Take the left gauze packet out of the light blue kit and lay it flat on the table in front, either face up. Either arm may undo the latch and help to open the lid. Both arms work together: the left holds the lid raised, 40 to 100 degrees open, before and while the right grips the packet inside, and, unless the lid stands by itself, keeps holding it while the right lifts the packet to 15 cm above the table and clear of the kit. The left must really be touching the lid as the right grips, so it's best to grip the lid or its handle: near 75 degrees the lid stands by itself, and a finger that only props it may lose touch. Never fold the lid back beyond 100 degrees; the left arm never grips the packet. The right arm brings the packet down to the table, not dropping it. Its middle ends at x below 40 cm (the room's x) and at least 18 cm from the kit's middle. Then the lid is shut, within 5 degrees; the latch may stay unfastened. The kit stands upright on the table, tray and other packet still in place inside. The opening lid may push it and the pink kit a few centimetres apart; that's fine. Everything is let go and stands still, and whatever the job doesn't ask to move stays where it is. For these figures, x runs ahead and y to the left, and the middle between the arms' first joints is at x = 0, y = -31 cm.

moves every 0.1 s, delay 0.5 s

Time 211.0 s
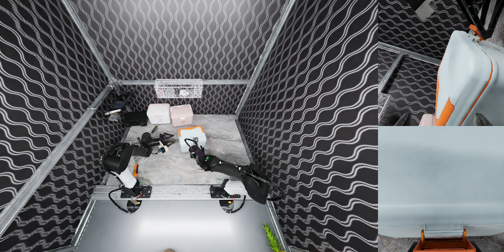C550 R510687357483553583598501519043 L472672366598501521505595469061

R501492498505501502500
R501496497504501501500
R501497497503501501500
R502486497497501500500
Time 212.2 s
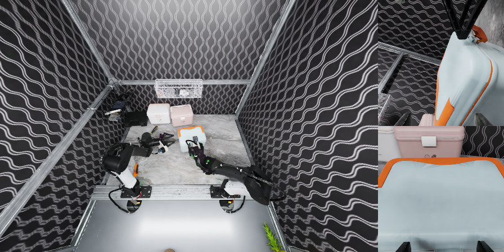C550 R508670361482537591598501519057 L472672366598501521505595469061

R503532491496500501500
R503533489
R500528490500501503500
R498517493501501504500
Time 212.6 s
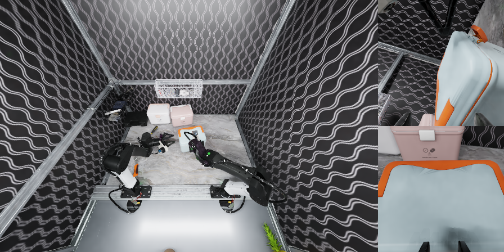C550 R509672362484552584598499520020 L472672366598501521505595469061

R498515493501501504500
R499514493502501504500
R499513494502502504500
R500500493502502503500
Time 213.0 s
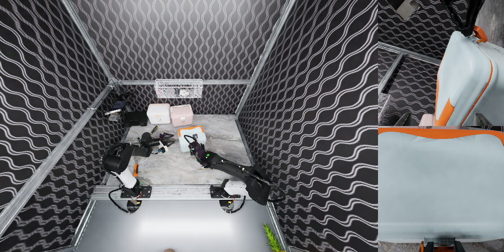C550 R511681359485556581598497520019 L472672366598501521505595469061

R501486493502502503500
R501485494502502503500
R501485496502502503500
R501490498502502503500
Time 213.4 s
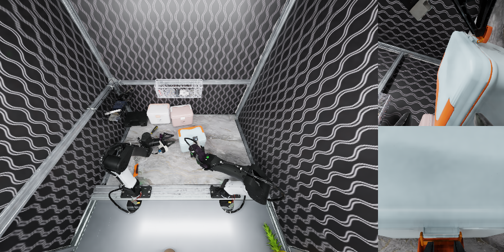C550 R511686357484556581598498521019 L472672366598501521505595469061

R501494497502502502500
R501494498502502502500
R500493498502502503500
R500493498502502503500
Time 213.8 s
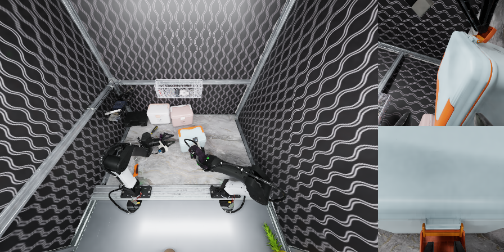C550 R511684356484556581598498521019 L472672366598501521505595469061

R500492499503502503500
R500492499503502503500
R500492499503502503500
R500492499503502503500
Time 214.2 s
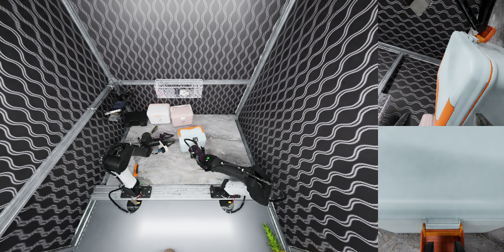C550 R511684356484557581598497521019 L472672366598501521505595469061

R499492499503502503500
R499492499503502503500
R500493499502502503500
R500493500502502503500
R500494500502502503500
R500494500502501503500
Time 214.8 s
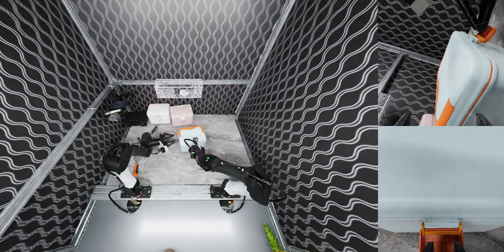C550 R511684356485557581598497520019 L472672366598501521505595469061

R500494500502501503500
R500494500502501503500
R500494500502501502500
R500495500502501502500
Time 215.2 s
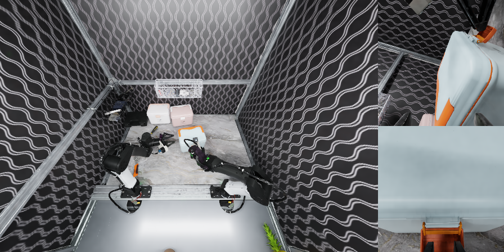C550 R511684356485556581598498520019 L472672366598501521505595469061

R500495500502501502500
R500495500502501502500
R500495500502501502500
R500495500502501502500
R500495500
R499496500
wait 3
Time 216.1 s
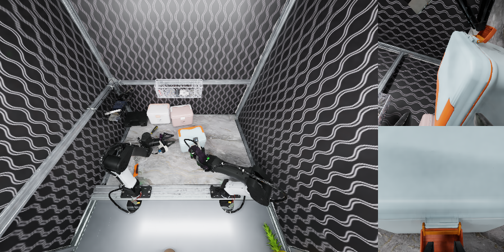C550 R511683356485556581598498520019 L472672366598501521505595469061

R498499500500500501524
R498499500500500501524
R497499504500500501524
R497499507500500501511
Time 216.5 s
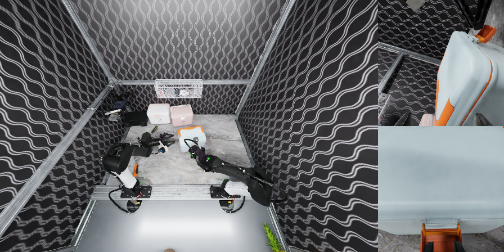C550 R511682356485555582598498519019 L472672366598501521505595469061

R497499510500500501506
R496500510
R496501511
R496502511
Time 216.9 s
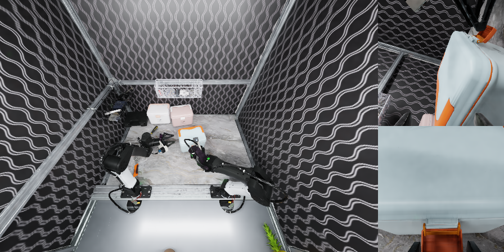C550 R511682355485555582598499519047 L472672366598501521505595469061

R495502511
R496502509
R496502506
R496502504
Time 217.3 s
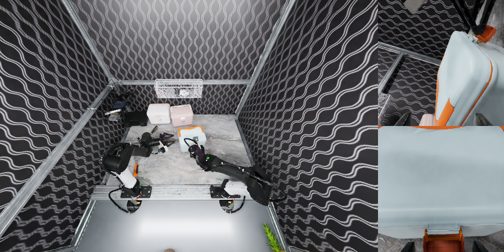C550 R510682357485554583598500518053 L472672366598501521505595469061

R496502503
R497502503
R497502503
R497503503
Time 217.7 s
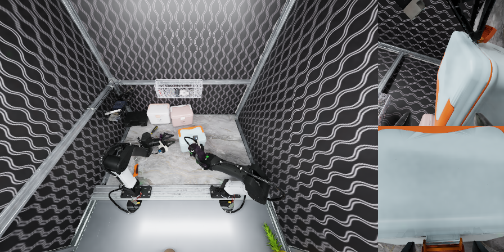C550 R510682359485554583598500517053 L472672366598501521505595469061

R497502503
R497503503
R497503503
R497503503
R497503503
R497503503
R498502503
R498501502
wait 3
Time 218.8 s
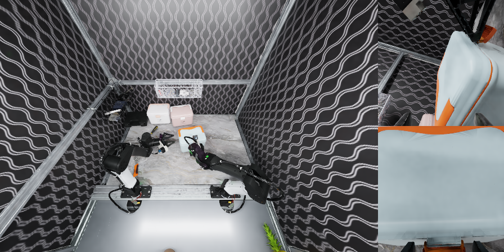C550 R510682360485554582598500518053 L472672366598501521505595469061

hold
R500500500500500500469
R500499500500500500469
R500499500500500500483
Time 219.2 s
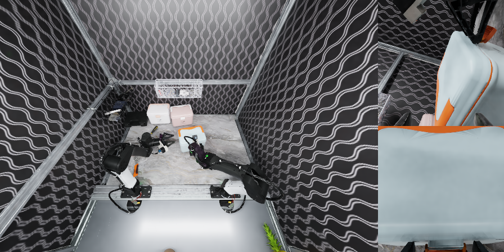C550 R509682360484555582598500520053 L472672366598501521505595469061

R500499500500500500492
R500499500500500500492
R500500500500500500492
hold
hold
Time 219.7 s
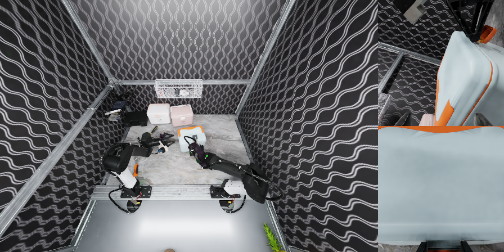C550 R509682360484555582598500520030 L472672366598501521505595469061

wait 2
R500494500497500500490
R500489501493500499490
R499481502487500498490
R500475502484501497490
R501474502482501497490
R502475501482501497490
R503480500485502497490
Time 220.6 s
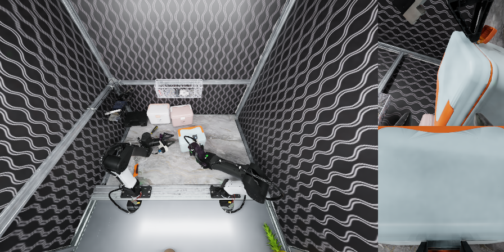C550 R509681360484557581598500520030 L472672366598501521505595469061

R504484499488502498490
R504491498493502499490
R505495497496502500490
R504498496
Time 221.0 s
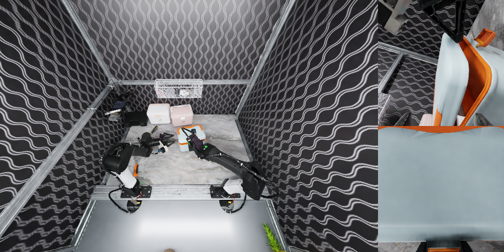C550 R508675362485569571598500521030 L472672366598501521505595469061

R504498497
R504498497
R504498497
R504499497
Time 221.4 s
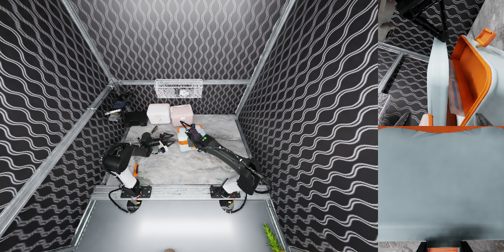C550 R507670364487577562598500521030 L472672366598501521505595469061

R504499497
R504499497
R504499497
R504499497
R503499497
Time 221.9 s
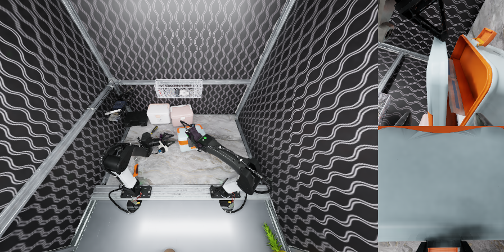C550 R508670363487578562598500521030 L472672366598501521505595469061

R503499497
R503499498
R503500498
R503500498
R503500498
R503500498
R503500498
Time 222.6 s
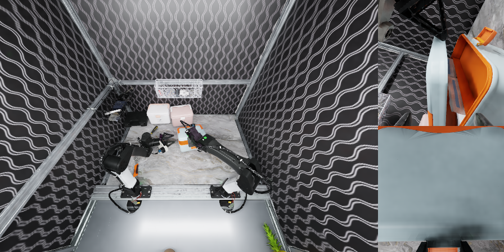C550 R508670363487578561598500520030 L472672366598501521505595469061

R503500498
R502500498
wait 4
R500501500500500499507 L510498506
L520496512500501500500
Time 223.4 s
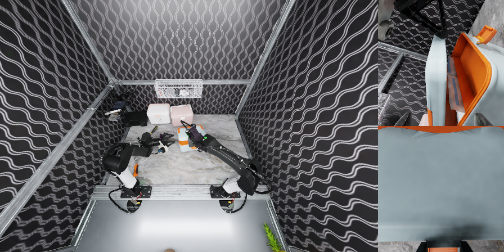C550 R508669363488578561598501519030 L472672366598501521505595469061

L527497514
L527504515497500500500
L524511512494499501500
L523512510494499501500
L515510508495498501495
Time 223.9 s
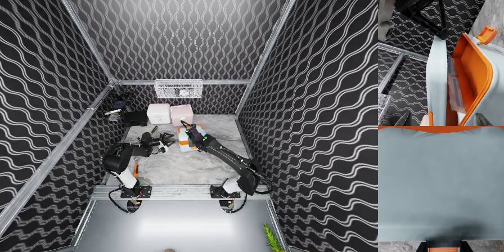C550 R508669363488578561598501519031 L473671366598501520506595470061

L507509507495498501495
R500500500500500499514 L501504509489498500495
R501500500500500499510 L499499512483499499495
R500497492501493498505 L498492516477499498495
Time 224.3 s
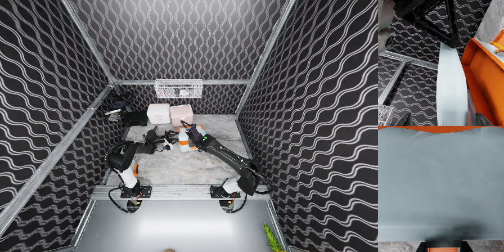C550 R508669363488578561598501519031 L483668369599499517506596472061

R497493485501487496500 L496487518474499497500
R495491478501479494500 L494484520471499496500
R493493473500474491500 L493483520470499495500
R489500479498470489500 L493482520470499495500
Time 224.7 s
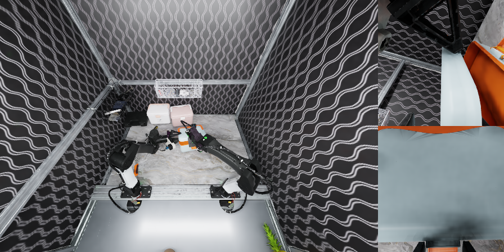C550 R509670362488578561598501518038 L486668370599500517506595469054

R486505486498468488500 L493483520469500495500
R484507494498467488500 L493486522469500495500
R481504500498466489500 L493488522469501495500
R480502504499466490500 L493493523468501495500
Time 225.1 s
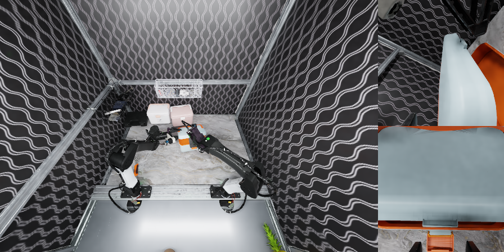C550 R509665359484577562597499526041 L485664376598500518510583446051

R479501507499466490500 L493499524467501495500
R479502505499465491500 L493504526466501496500
R479502505499465491500 L493505527466501496500
R479502505499465491500 L493507528467501495500
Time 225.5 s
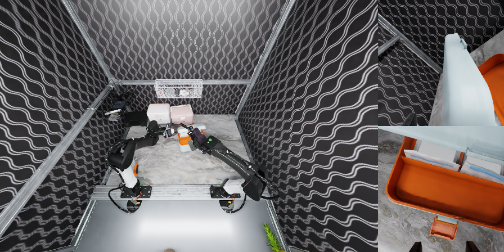C550 R507665355477580555586491550041 L484656383598499520515567427051

R479502504499465491500 L493509527467501495500
R480503505499464491500 L494511524470501496495
R483505505499464491500 L494511521473501497495
R487509509499465492500 L495510514480501498495
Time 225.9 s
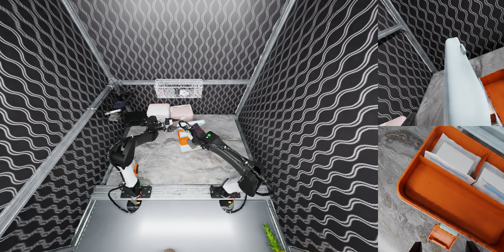C550 R503664359470583548570485570041 L482652390598499520518544412051

R490512511498465492500 L496511508487501499495
R493515516498465492500 L497512504492501500495
R494516518498465492500 L498511504495501500495
R494515511498471495500 L498511504496501500495
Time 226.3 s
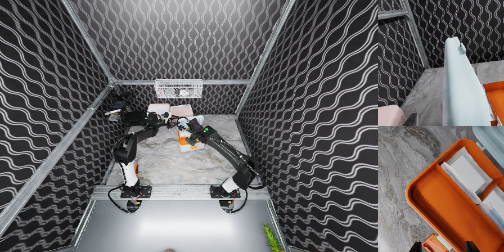C550 R498663362466585539548480586041 L481652398598500520520519404047

R495514508498473496500 L498511504496501501495
R495513506497475497500 L497511504497501501495
R495511508498477498500 L497510504498501501495
R496512507497480498500 L497509504498501500495
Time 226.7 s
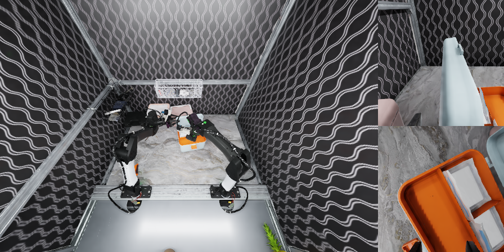C550 R498665369465589529523478595041 L481652399598500520520511403041

R496512501497483499500 L497509505498501500495
R494510501497484499500 L497509505498501500495
R495511502497485500500 L497509505499500501495
R495511504497485500500 L497508504500500501495
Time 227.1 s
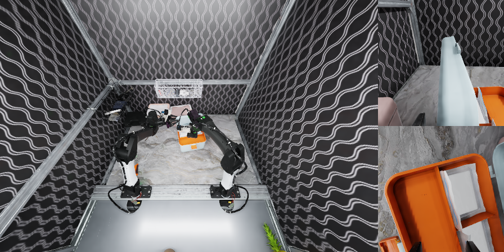C550 R498667374465591523505477597041 L481652399598500520519509402034

R496513504496486500500 L497507504500500501495
R496512503496487500500 L497507504500500500495
R494510500496489501500 L497507504499500500495
R494509497496490501500 L497507504499501500495
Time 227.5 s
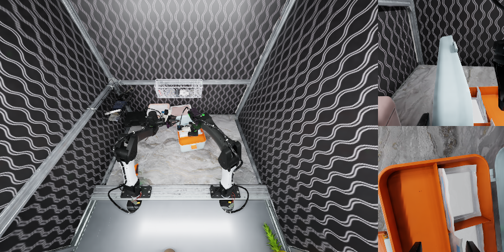C550 R498668376465592520495477597041 L481653399598500519519507402027

R494509495496492502500 L498507503499501500507
R494509496496492502500 L499507503
R494509496496493502500 L498507503
R494509496496493502500 L498507503
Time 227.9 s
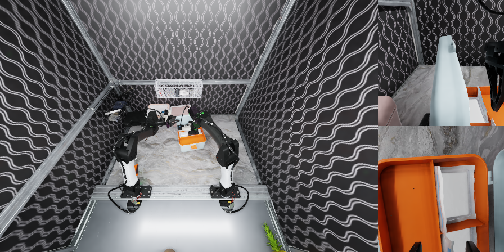C550 R499669378466592518489477597041 L481653399598500520520508402025

R494509497496494502500 L498507503
R494509497497494502500 L498507503
R493509498497494502500 L498507503
R493509498497493502500 L499507502
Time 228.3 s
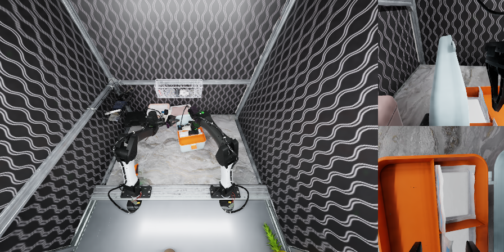C550 R499669378466593517487478597041 L481653399598500520520508402024

R493509498497494502500 L499507502
R493509498497494502500 L499507501
R493509498497494502500 L498507502
R493509498497494502500 L498507502
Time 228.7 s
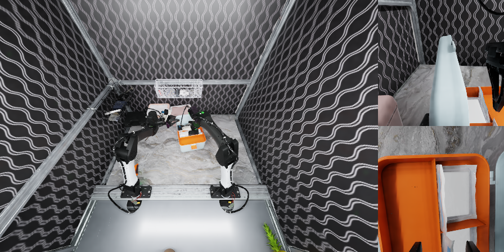C550 R499669378467593517487478597041 L481653400598500520520507402024

R493509498497494502500 L498507502
R494508498497494502500 L498507502
R496505498498496502500 L498507502
R498501499499497502500 L499507502
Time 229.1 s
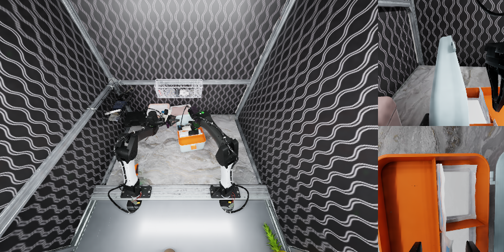C550 R499669378467593517487478597041 L481653400598500519519508402024

L499506502
L499506502
L499506502
L499506502
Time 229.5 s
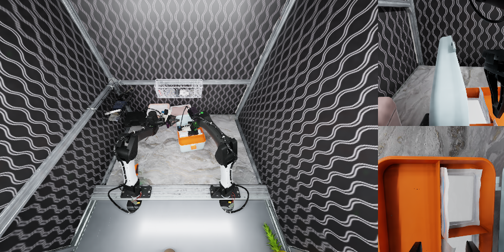C550 R498672377465593513483480597041 L481653399598500518518508402024

L499506502
L499506502
L499506502
L499506502
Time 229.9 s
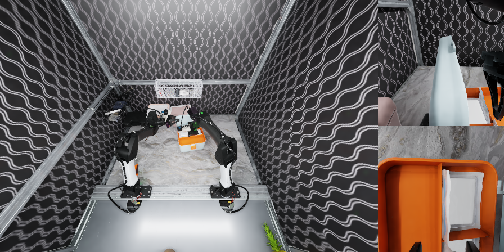C550 R497671377464593512482480596041 L481653399598499518518508402024

R496507501 L499506502
R492514503500501500500 L499506501
R492514503 L499506501
R491519503 L499506501
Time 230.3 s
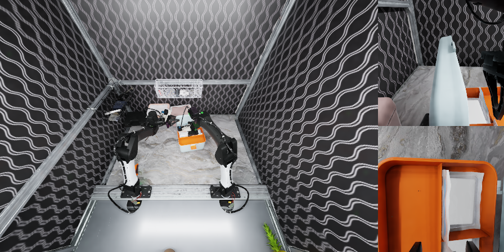C550 R497671377463592512482480596041 L481653399598499518518508402024

R491521504 L499506501
R491521503499503499500 L499506501
R491518501 L499506501
R491515500 L499506501
R492514501 L499506501
R493516501 L499506501
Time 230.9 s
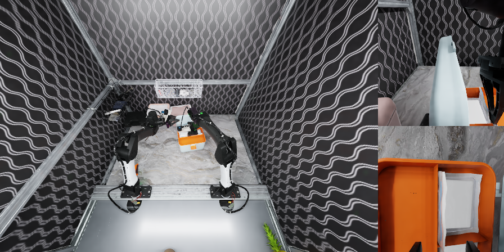C550 R496674379463592513482479596041 L481653399598499518518508402024

R493517501499502498500 L499506501
R493518501499502498500 L499506501
R494515500499502498500 L499506501
R496513499499502498500 L499506501
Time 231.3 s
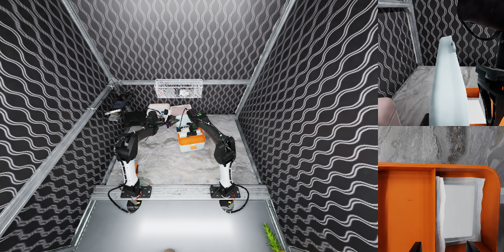C550 R494677380462592513483479596041 L481653399598499518518509402024

R497510499499502498500 L499506501
R497509498499502498500 L499506501
R498509498499502498500 L499506501
R498509498 L499506501
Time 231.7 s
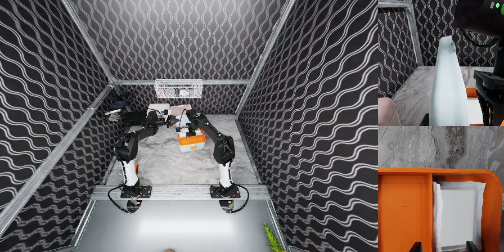C550 R493679381462592513483479596041 L481653399598499518518509402024

R498509498499502498500 L499506501
R498509497499502498500 L499506501
R498509497499502498500 L499506501
R498509497499501497500 L499506501
R498508497 L499506501
R498508498 L499506501
R498508498 L499506501
R498508498 L499506501
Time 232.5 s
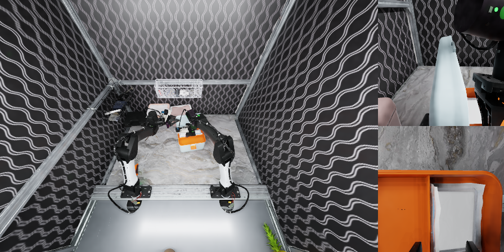C550 R493680381462592513484479597041 L481653399598499518518509402024

R498507498 L499506501
R498507498 L499506501
R499506498 L499506501
R500505499 L499506501
R500505499 L499506501
R500505499 L499506501
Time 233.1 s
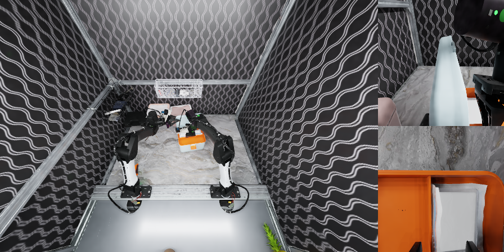C550 R493681381462592513484480597041 L481653399598499518518509402024

R500505499 L499506501
R500505499 L499506501
R500505499 L499506501
R500504499 L499506501
R501504500 L499506501
R501502500 L499506501
